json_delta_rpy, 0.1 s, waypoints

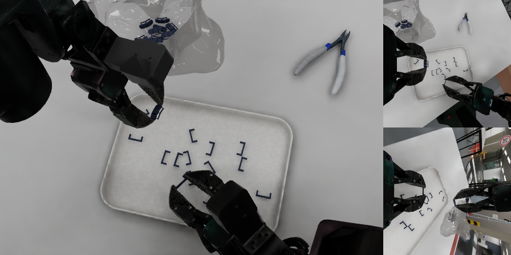R 374 71 51, 61 61 -50, 71 -71 0, 24. L 480 118 115, -5 -33 -94, -91 41 -10, 27. Camera 152 -6 852, 37 8 -92, 3 -100 -7

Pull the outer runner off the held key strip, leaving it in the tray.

{"right": {"position": {"x": -7.4, "y": -4.7, "z": -8.3}, "rotation": {"roll": -0.3, "pitch": 0.2, "yaw": 0.7}, "grip": 0.14}, "left": {"position": {"x": 52.7, "y": 3.1, "z": 31.7}, "rotation": {"roll": -1.9, "pitch": -3.5, "yaw": 11.0}, "grip": 0.17}}
